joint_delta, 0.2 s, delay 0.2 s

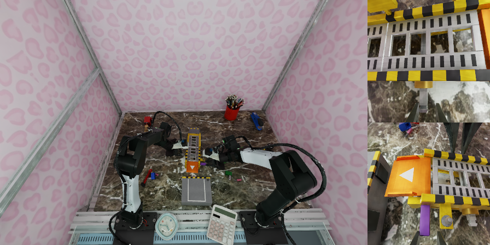R joints 22 95 46 -14 -42 -52, 270 -68 60, 5 75 -66, 100 -9 -2, 20. L joints -16 116 75 -42 39 76, 345 90 43, -7 -63 -77, -100 10 2, 20. Camera -122 59 876, 65 1 -76, -1 -100 -2

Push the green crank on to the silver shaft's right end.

R489371405541549616499 L525421469443445435499
